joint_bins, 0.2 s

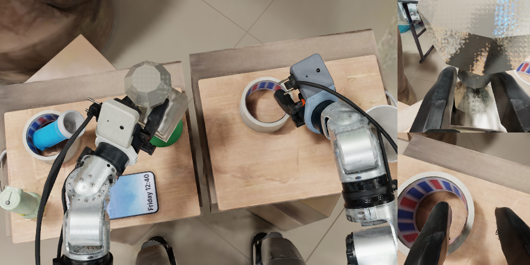R joints -35 -21 2 20 8 59 20, 402 -166 90, 68 22 -70, 30 -95 0, 40. L joints -25 18 -2 -7 -12 43 -27, 393 64 190, 80 -55 -23, -57 -82 0, 31. Camera 150 31 920, 24 -4 -97, -15 -99 0

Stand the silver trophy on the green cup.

126 130 129 140 127 118 128 135 130 128 127 131 129 123 128 0
